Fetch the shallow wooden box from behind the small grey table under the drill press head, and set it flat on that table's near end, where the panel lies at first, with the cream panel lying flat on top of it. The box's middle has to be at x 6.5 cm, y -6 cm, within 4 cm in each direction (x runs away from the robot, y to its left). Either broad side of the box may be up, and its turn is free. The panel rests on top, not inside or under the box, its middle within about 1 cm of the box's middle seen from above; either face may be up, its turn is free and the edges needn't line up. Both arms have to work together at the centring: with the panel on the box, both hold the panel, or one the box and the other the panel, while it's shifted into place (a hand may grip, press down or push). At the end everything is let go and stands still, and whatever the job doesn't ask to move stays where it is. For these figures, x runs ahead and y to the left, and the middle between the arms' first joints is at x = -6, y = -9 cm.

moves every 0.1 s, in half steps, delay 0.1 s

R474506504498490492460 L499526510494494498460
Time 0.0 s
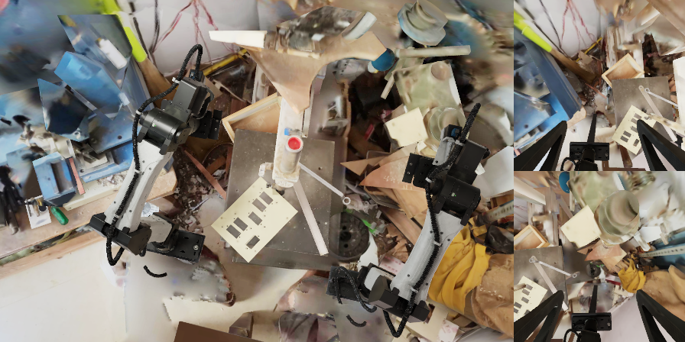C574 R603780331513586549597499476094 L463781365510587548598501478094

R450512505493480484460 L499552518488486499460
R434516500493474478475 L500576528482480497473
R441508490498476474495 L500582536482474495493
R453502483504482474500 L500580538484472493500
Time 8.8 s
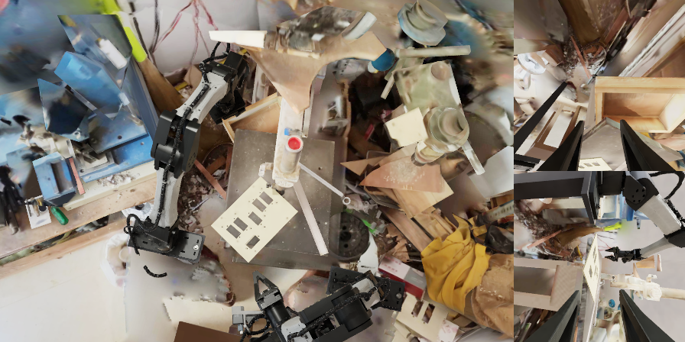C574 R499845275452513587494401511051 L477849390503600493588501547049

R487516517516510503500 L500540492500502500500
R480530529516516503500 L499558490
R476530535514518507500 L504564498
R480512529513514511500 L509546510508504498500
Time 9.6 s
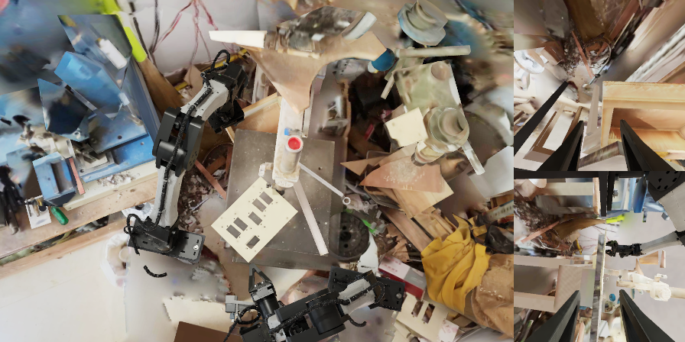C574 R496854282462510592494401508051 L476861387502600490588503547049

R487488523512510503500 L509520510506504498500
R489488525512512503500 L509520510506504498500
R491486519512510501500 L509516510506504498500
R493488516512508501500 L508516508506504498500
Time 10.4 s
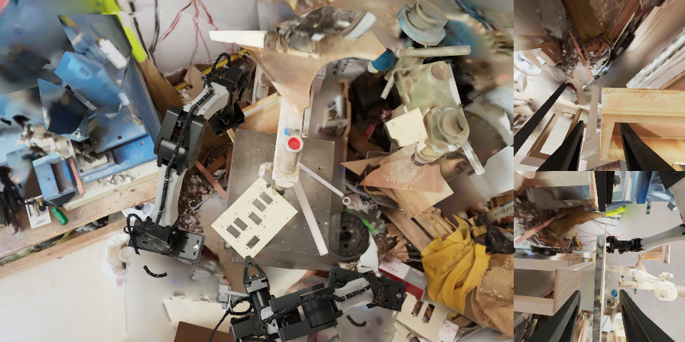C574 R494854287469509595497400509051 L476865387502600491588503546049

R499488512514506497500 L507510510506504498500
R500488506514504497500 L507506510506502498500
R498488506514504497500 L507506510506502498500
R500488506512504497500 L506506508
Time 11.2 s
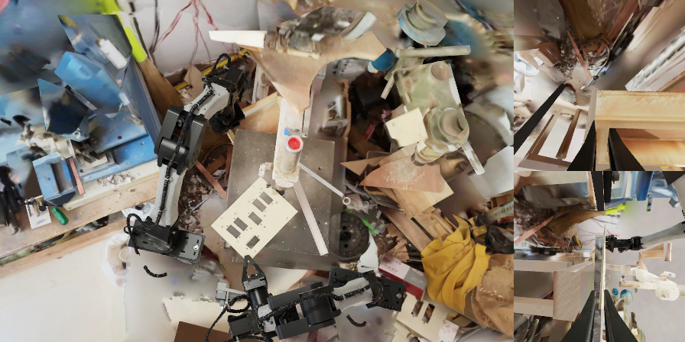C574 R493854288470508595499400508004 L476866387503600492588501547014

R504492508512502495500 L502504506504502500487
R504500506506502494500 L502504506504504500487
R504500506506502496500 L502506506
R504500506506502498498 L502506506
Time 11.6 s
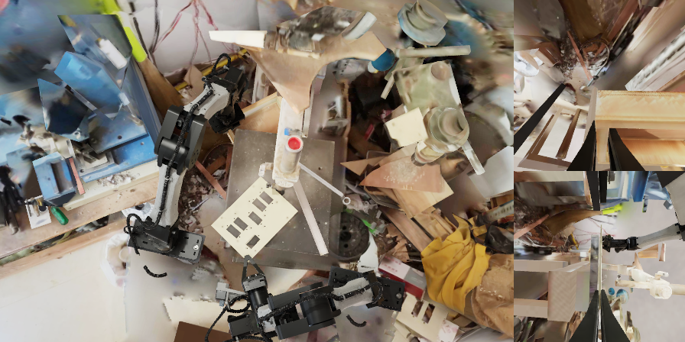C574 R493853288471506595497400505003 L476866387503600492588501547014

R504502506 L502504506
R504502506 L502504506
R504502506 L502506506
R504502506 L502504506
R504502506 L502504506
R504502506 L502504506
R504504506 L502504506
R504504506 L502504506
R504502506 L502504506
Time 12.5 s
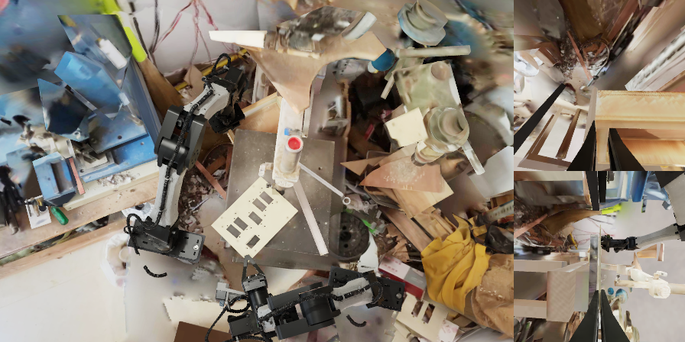C574 R493853288471504595497400504003 L476866387503600492588501547014

R504502506 L502504506
R504502506 L504504504
R504502506 L504504504
R504502506 L504504504
R504502506 L504504504
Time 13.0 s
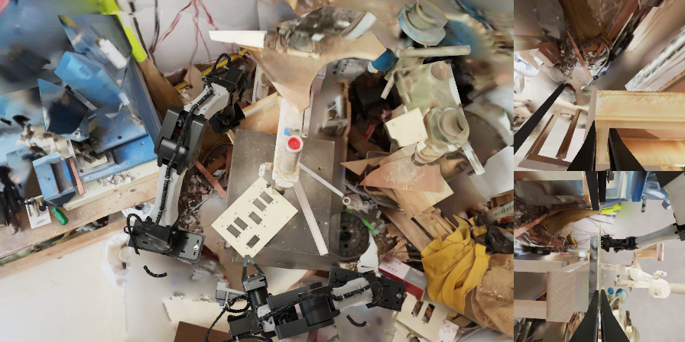C574 R493853288471504596497400504003 L476866387503600492589501547014

R504502504 L504504504
R506482504 L497498512
R508462502 L487490521
R511440487502494496498 L468490542
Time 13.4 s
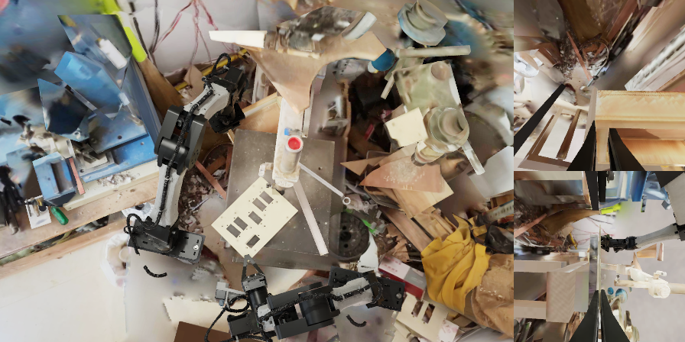C574 R493853288471504596497400503003 L476866387503600492589501546014

R511420475500490498498 L450488563
R509426475502490496498 L452488561
R497436454506484494498 L436490566502496502490
R492446438507478490498 L430488566500496504490
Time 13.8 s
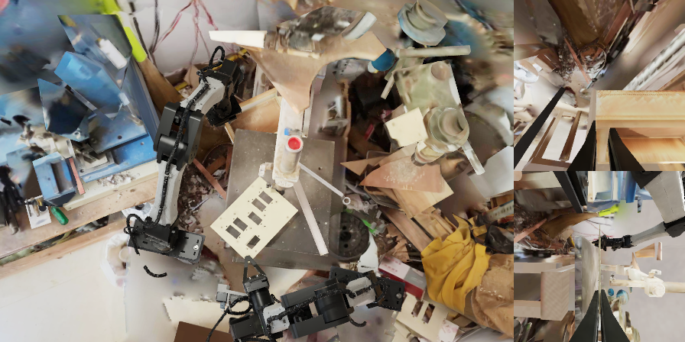C574 R493844286467506594501400507003 L473866395506600492590498544014

R495456444509482489498 L441488556500498506490
R490446438508480494498 L434486562502498506490
R486438435508480496498 L428484564502498508490
R485442445508484498498 L437484556502498506490
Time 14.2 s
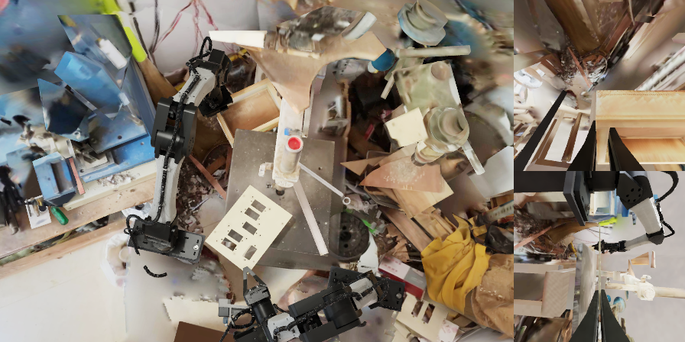C574 R492842277457507590496400505003 L466866403506599491590498544014

R480434435506482502498 L431478556502496506490
R480432431506482500498 L427470554502498506490
R485438443506484500498 L441470546502498506490
R484434437506484500498 L455442523
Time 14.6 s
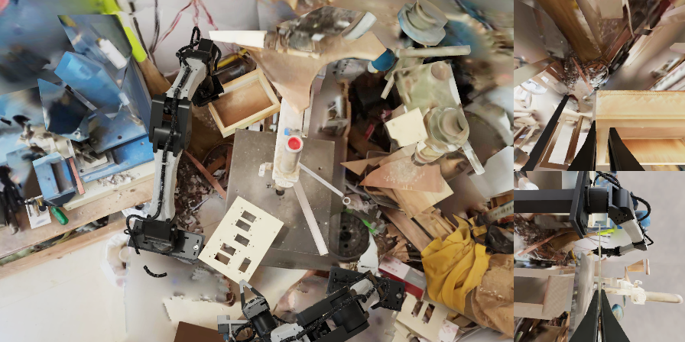C574 R489837267448507585496400505003 L459866412506600493589498545014

R484432437508484500498 L468414502
R487438443508486500498 L480410497
R489438449506488500498 L486396499
R494442460506490500498 L488388501
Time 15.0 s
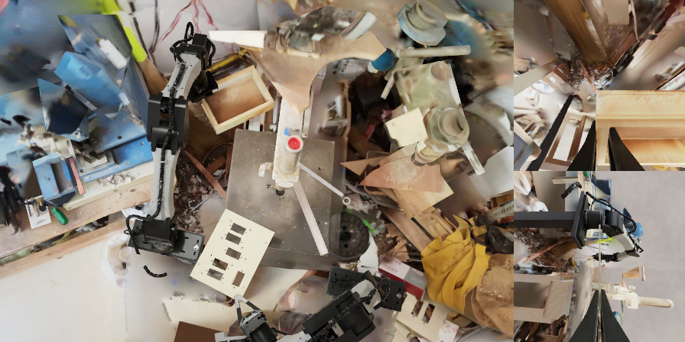C574 R486833259442507581495400505003 L455863411502599490589503545014

R494444466506492500498 L490384501506500498490
R494446468506492502498 L490384501508500498490
R496450474506494502498 L490392501508498496490
R499454482506496502498 L490396501510498495490
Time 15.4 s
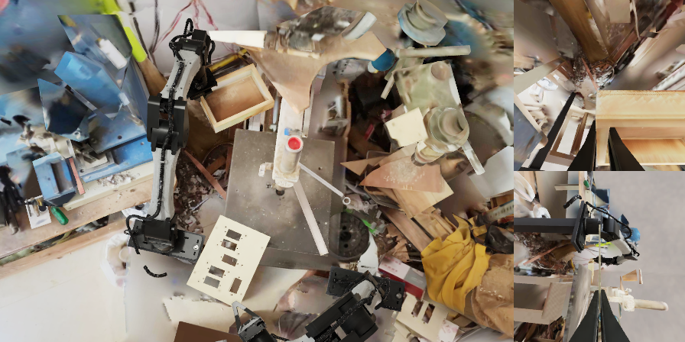C574 R485831255440507579494400504003 L455858410501599488590505544014

R499456488504498504498 L492394502510498495490
R499456488504498504498 L492392504512498495490
R499458488504498504498 L492390506514498495490
R499458490504498506498 L490394505514498495490
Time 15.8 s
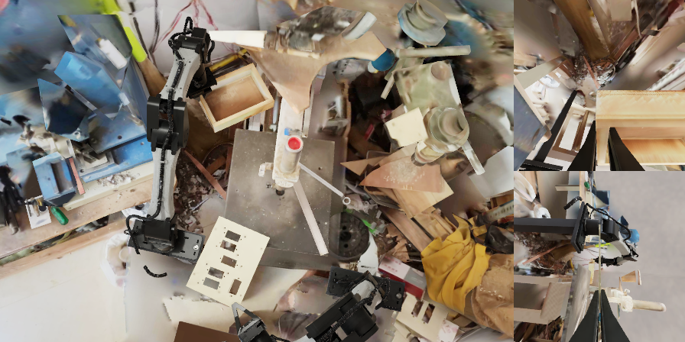C574 R485831255440507579493400503003 L455855410501599487590505544014

R499460490502498506498 L490394503512498495490
R499462490502498506498 L492394504514498495490
R499462490502498506498 L492400506514498495490
R499462490502498506498 L490410505514498495490
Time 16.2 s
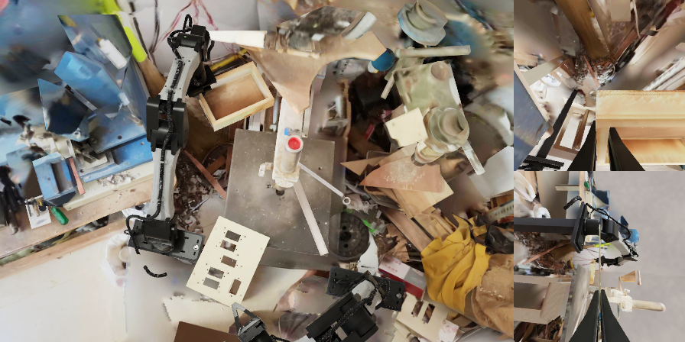C574 R485831255440507579493400503003 L455852410501599487590505544014

R499462490504498506498 L490412503512498495490
R499462488502498506498 L492414504514498495490
R499462488502498506498 L492414506514498495490
R499462488504498506498 L492414506514498495490
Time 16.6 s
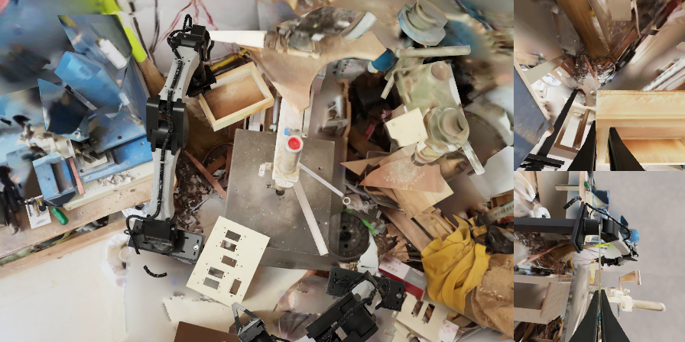C574 R485830255440507579493400504003 L455852409501599486590505544014

R499464490504498504498 L492414506514498495490
R499466490504498504498 L492414506514498495490
R499466490504498504498 L492414506514498495490
R499466490504498504498 L492414506514498495490
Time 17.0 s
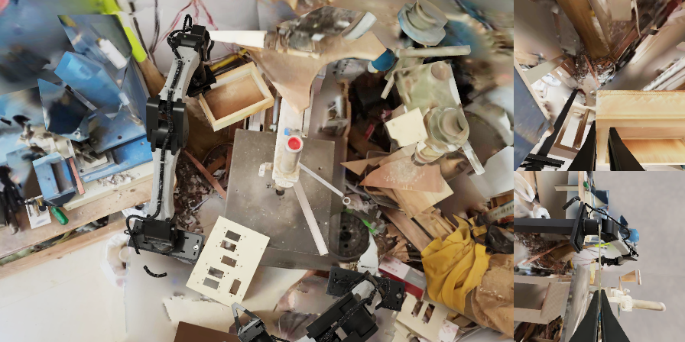C574 R485830255440507580494400504003 L455851409501599486590506544014

R499466490504498504498 L492420506514498495490
R499468490504498504498 L492438504512498495490
R499468490504498504498 L496464502506498496490
R499468490504498504498 L500490500
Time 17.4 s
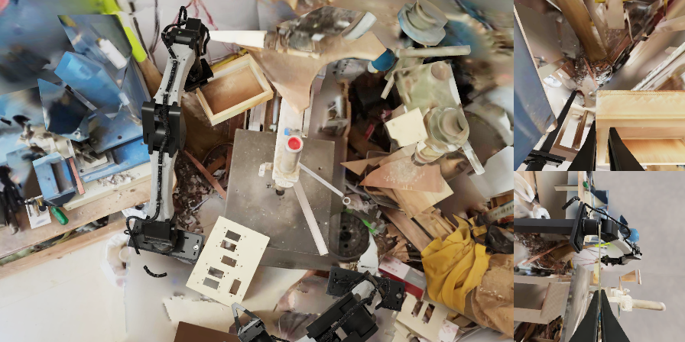C574 R485830255440507580494400504003 L454842410502600492589502545014

R499470490504496504498
R499470490506496504498 L504502502
R499470490506496502498 L504502502
R499470490504498504498 L504502504
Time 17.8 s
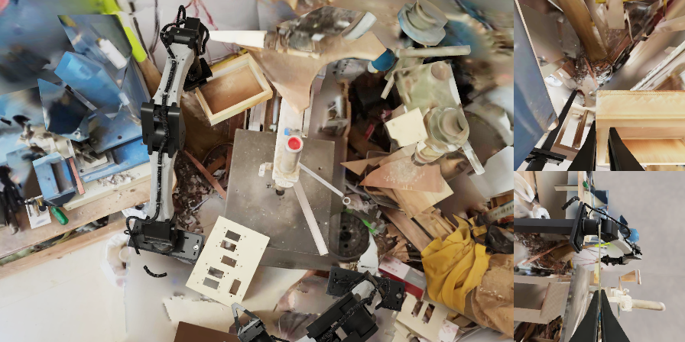C574 R485829254440507580493400504003 L454841410502600492589502545014

R501470490504498504498 L504502504
R504470492504498506498 L504502504
R504470492504498506498 L504502504
R504470492504498504498 L504502504
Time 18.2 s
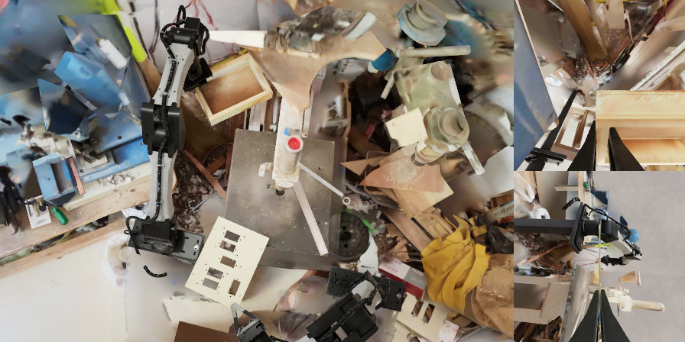C574 R485829254440507580494400504003 L454841410502600492589502545014

R504470492504498504498 L504504504
R504470492506498504498 L504504504
R501470490506498504498 L504504502
R499470490506496504498 L504504502
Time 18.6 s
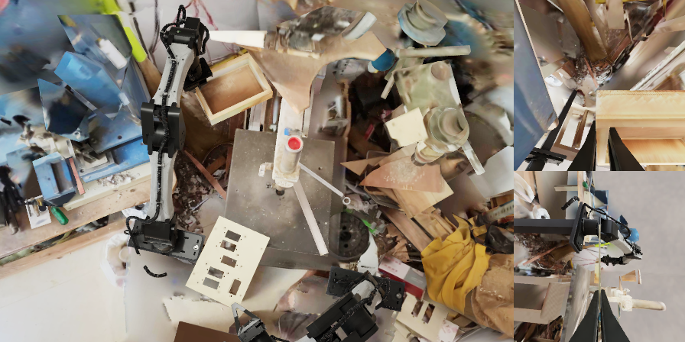C574 R485829255440507580494400504003 L454841410502600492589502545014

R499470490506496502498 L504504502
R499472490506496502498 L504504504
R499472488506496504498 L504504504
R501472490504498504498 L502504502
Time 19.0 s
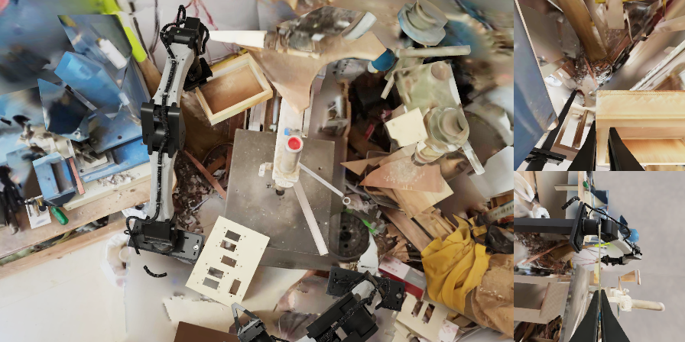C574 R485829254440507580493400504003 L454841410502600492589502545014

R504472492504498504498 L502504502
R504472492504498504498 L502504502
R504472492504498504498 L502504502
R504472492504498504498 L499506476502506498490
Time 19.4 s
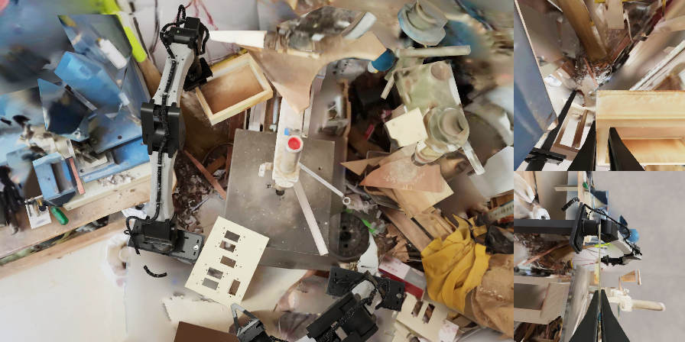C574 R485829254440507580494400504003 L454841410502600492589501545014

R504472492506498504498 L495508448502512500490
R501472490506498504498 L491506422502518500490
R501472490506496502498 L493494424508522498490
R499472490506496502498 L496492436514524497490
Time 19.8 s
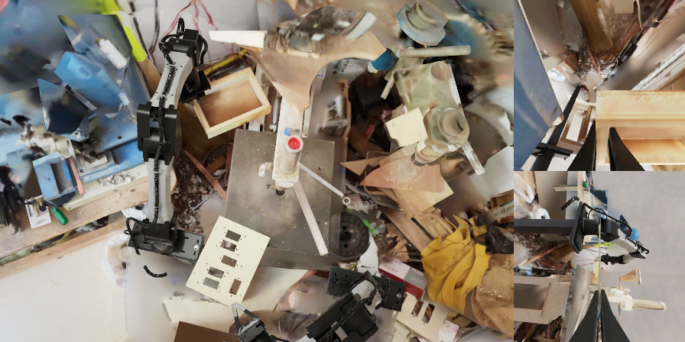C574 R485829255440507580495400505003 L452842397502599487592503540014

R499472490506496502498 L498498436512526497490
R499472490506496502498 L498506430510528499490
R499472490504496504498 L496510426508528500490
R502472492504498504498 L495512422506528500490
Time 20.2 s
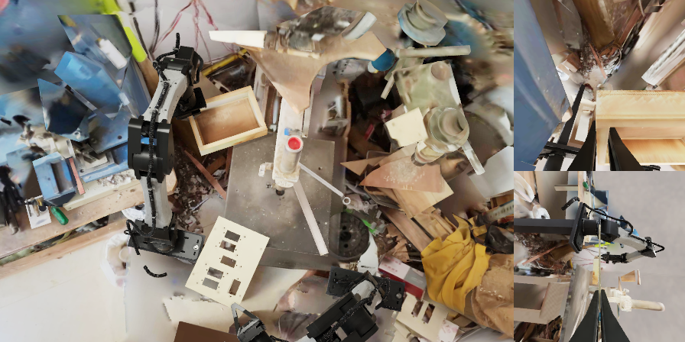C574 R485829254440507580493400504003 L450841384502599489595501530014

R504472492504498506498 L497510422506528502490
R504470492504498506498 L497510420506528502490
R510470491504496506498 L497512418506528502490
R513472489504494506498 L495514416504528502490
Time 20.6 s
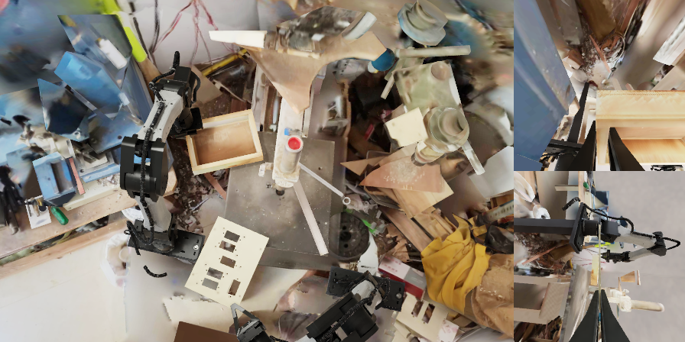C574 R485829254440507579493400503003 L448841370503600491598499519014

R519472489504494506498 L495516414504528504490
R523472491504492506498 L495516414502528504490
R524468493502494508498 L493516412500528504490
R522464493503494510498 L489516413500528504490
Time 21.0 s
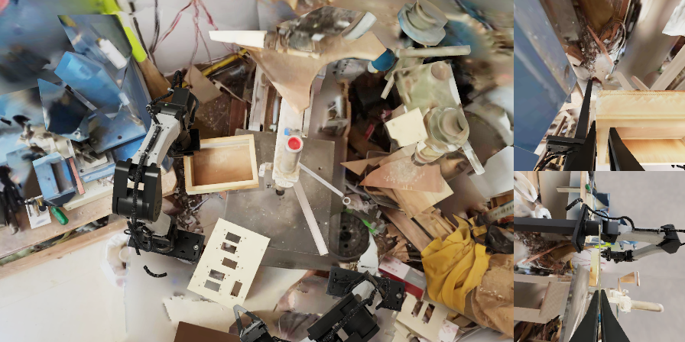C574 R487831253438507578492400502003 L448841356503600492600498507014

R521464491503492510498 L501520412500526506490
R523466491504492508498 L515522409498524506490
R524468493504492508498 L521522421498520506490
R522466493503492510498 L538522440496508506490
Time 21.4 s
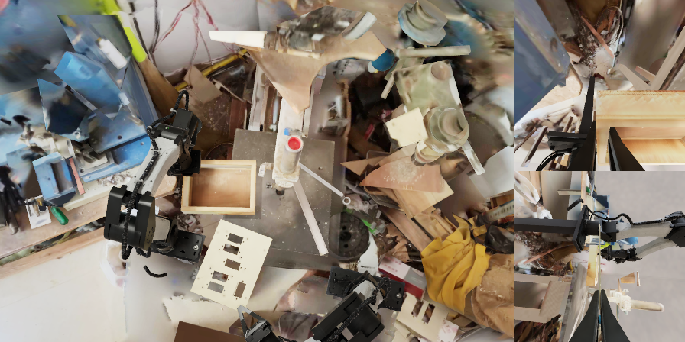C574 R490830253436507576492400502003 L450842343502600494600497492014

R524466493503492510498 L555522455496496506490
R519466491503492510498 L552522467494490506490
R519466489503492512498 L556524467494484506490
R519468489503492512498 L568526466494482504490
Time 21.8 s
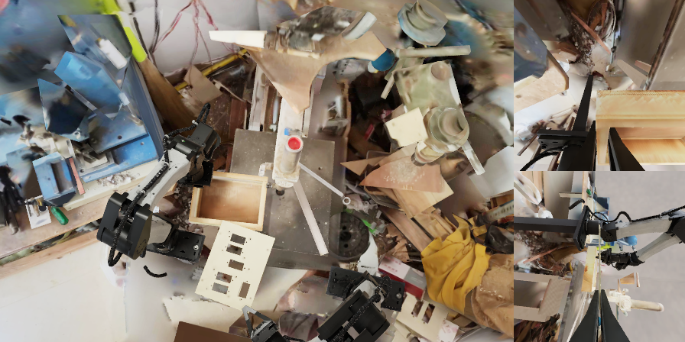C574 R493830252434507574492400502003 L458842338501600495599499489014

R517468491503492510498 L556526473494484502490
R519466491503492512498 L548522469496484502490
R521466491503490512498 L544518465498484502490
R525468488503490512498 L543518451498488502490
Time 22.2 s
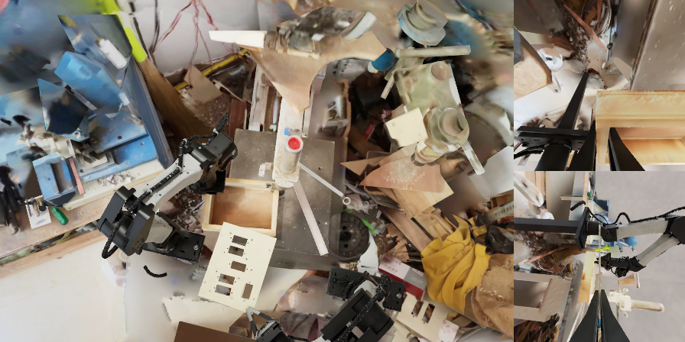C574 R495831252431507572492400502003 L467844333500600494600499491014

R525468488503488512498 L539520442498492502490
R528484504503492512498 L529524446498492502490
R534500524503496512498 L521526451498490502490
R533512544505504512498 L512528469498490502490
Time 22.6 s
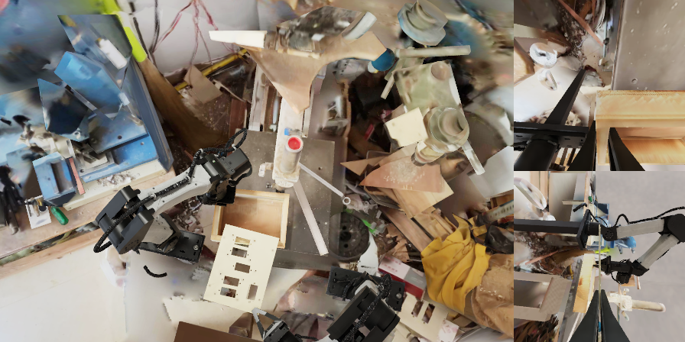C574 R499832252429507570491400501003 L472845325499600493599500489014

R527516552503508514498 L507532484500490500490
R512508561501518516498 L504528492500490500490
R503504576503526514498 L502524494500494502490
R497496554505520512498 L504518496
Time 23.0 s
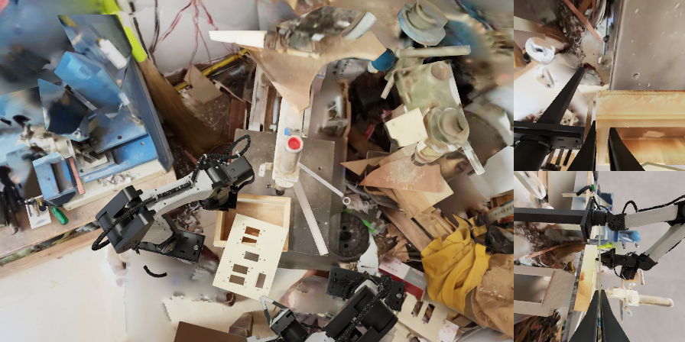C574 R503838263435507575492400502003 L473847323499600493600500492014

R497494548507518510498 L502518494
R495492544507518510498 L502518494
R495492544508518508498 L502518494
R494494538508516506498 L500518494
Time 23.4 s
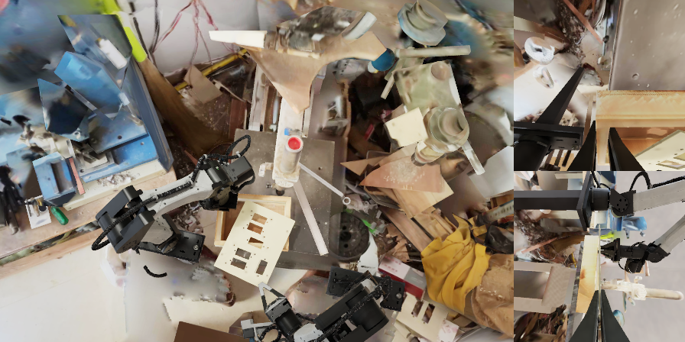C574 R503839269442507581494400504003 L473847323500600493600500492014

R492498527508512506498 L500518494
R491494513508508506498 L500518494
R489496511506506506498 L500518494
R486496507504506506498 L500518494
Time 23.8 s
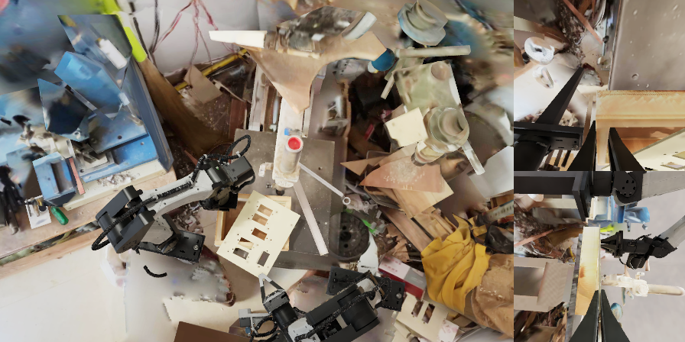C574 R503841274448504585495400502003 L473847323500600493600500493014

R484500507502506506498 L500518494
R485502509502506504498 L500516496
R484502507502506504498 L498512498
R487504509502506502498 L498512498
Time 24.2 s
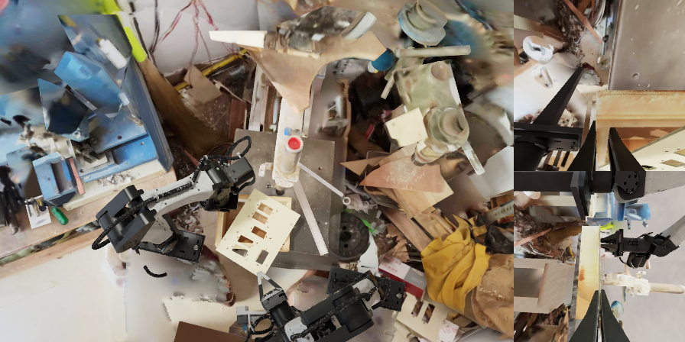C574 R502842276451503587496400502003 L474848322500600493600499493014

R488504507 L498510500
R490502505 L498510500
R492502500 L496510500
R494502500 L496510500
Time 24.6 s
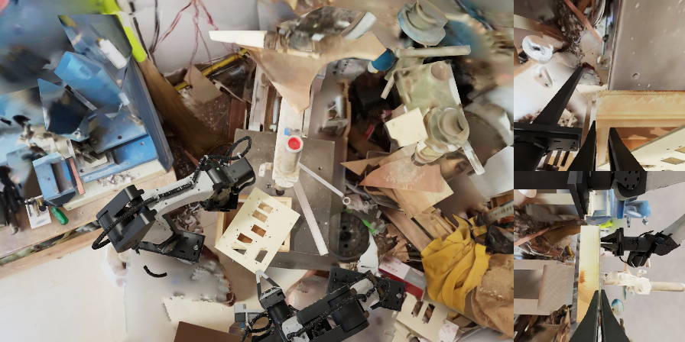C574 R501842277452502588498400501003 L474848322500600492600499493014

R494502500 L496510500
R496502500 L496510500
L496510500
L496510500
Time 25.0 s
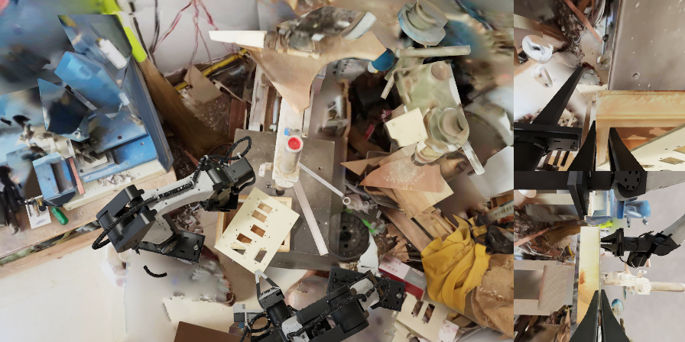C574 R500843277453502588498400501003 L474848322500600492600499493014

L496510500
L494508500
L494508500
L494508500
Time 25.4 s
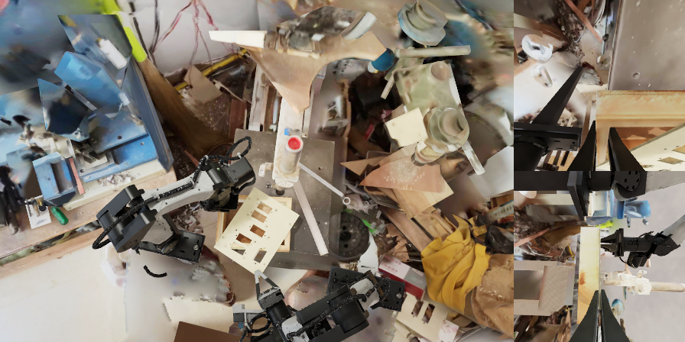C574 R500843277453502588498400501003 L474848322500600492600499493014

L494508500
L494508500
R496504504502502498498 L494508500
R494508508 L494508500
R491508513500506498498 L494508500
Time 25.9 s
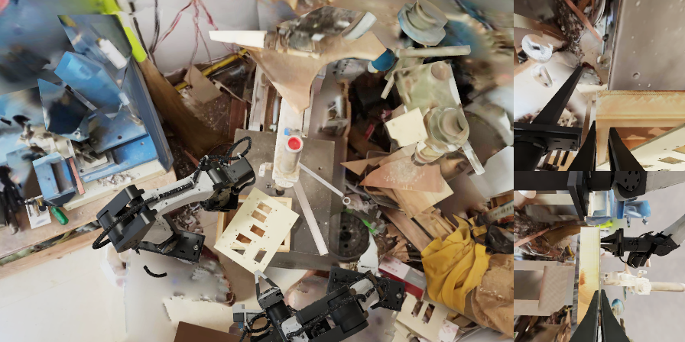C574 R500843277453501588499400501003 L474848322500600492600499493014

R487506517500508498498 L494508500
R483504517498510496498 L494508500
R481504517498510496498 L494508500
R487504511498506496498 L494508500
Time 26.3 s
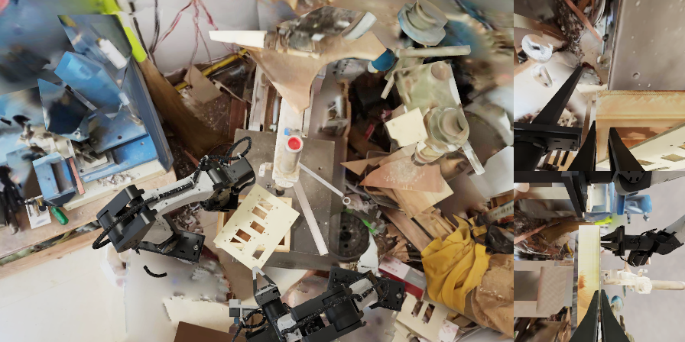C574 R498843280458500591499400500003 L474848322500600492600499493014

R489504509498504496498 L494508500
R489504509498504496498 L494508500
R489506511498506496498 L494508500
R487506513498506496498 L494508500
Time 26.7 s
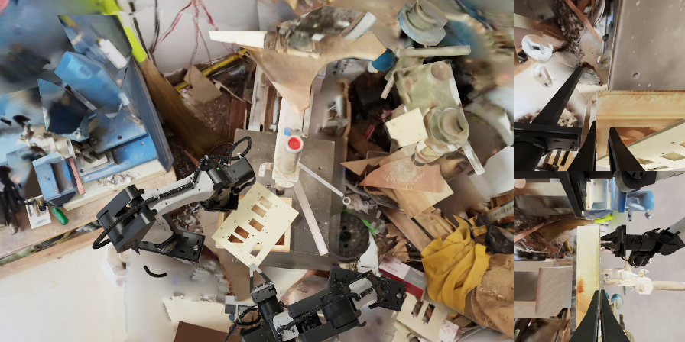C574 R496843282461500592499400500003 L474848322500600492600499493014

R487506513498506496498 L494508500
R489506511498506496498 L494508500
R490506507 L494508500
R494506502 L494508500
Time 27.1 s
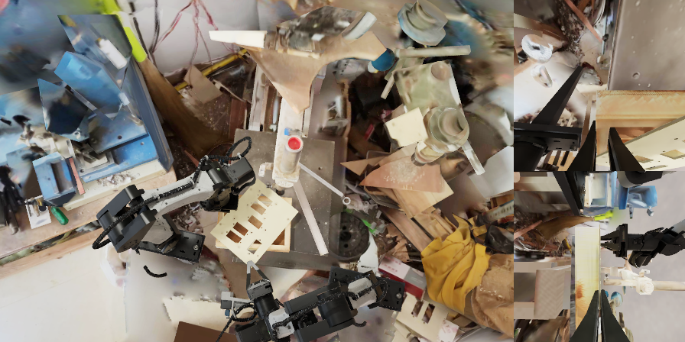C574 R495843283464500593499400500003 L474848322500600492600499493014

R498504500 L494508500
R498504500 L494508500
R498506500 L494508500
R498504500 L494508500
R500504498 L494508500
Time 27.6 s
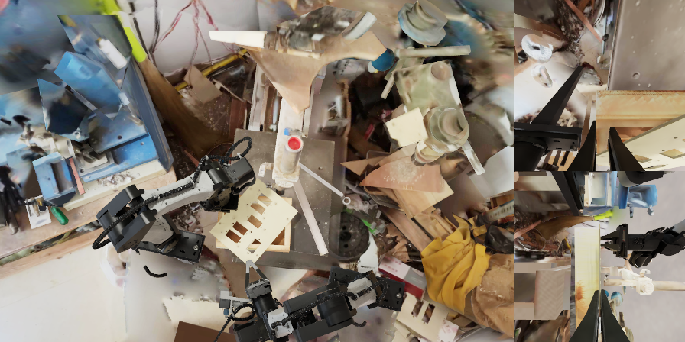C574 R495843283464500593499400500003 L474848322500600492600499493014

R500504498 L494508500
R500504500 L494508500
R500506498 L494508500
R500506500 L494508500
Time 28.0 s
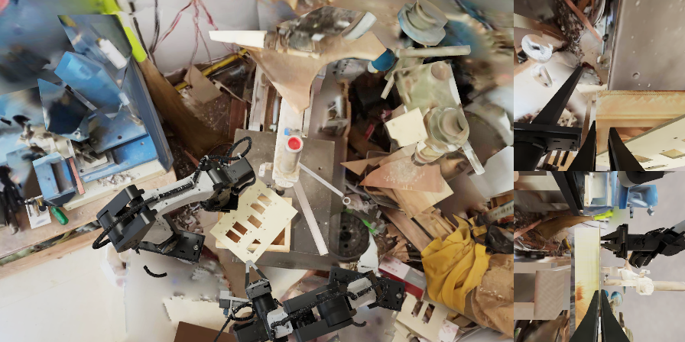C574 R495843283464500593499400500003 L474848322500600492600499493014

R500504498 L494508500
R500504498 L494508500
R500506500 L494508500
R500504500 L494508500
